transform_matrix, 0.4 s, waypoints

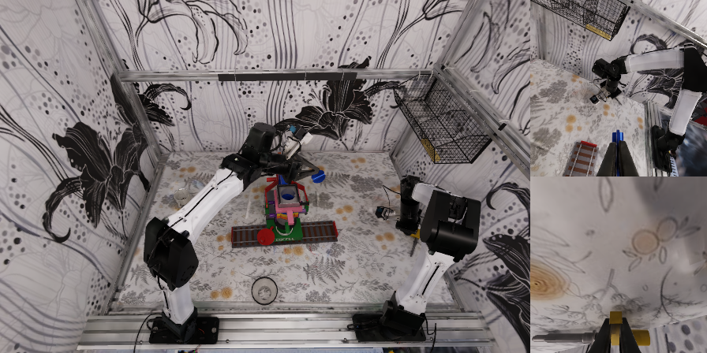R 317 -483 19, -13 -31 -94, 83 -56 6, 9. L 338 -81 361, 4 -96 -29, -90 -16 40, 3. Camera -129 58 897, 64 0 -77, -1 -100 -1
right matrix: 0.543 0.829 -0.135 0.317 0.771 -0.556 -0.311 -0.483 -0.332 0.065 -0.941 0.019; gripper: 0.009
left matrix: 0.432 -0.901 0.039 0.338 -0.242 -0.157 -0.957 -0.081 0.869 0.405 -0.286 0.361; gripper: 0.003

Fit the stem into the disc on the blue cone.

right matrix: 0.547 0.828 -0.122 0.319 0.770 -0.555 -0.315 -0.484 -0.328 0.078 -0.941 0.064; gripper: 0.000
left matrix: 0.432 -0.901 0.041 0.339 -0.241 -0.159 -0.957 -0.081 0.869 0.404 -0.286 0.361; gripper: 0.000
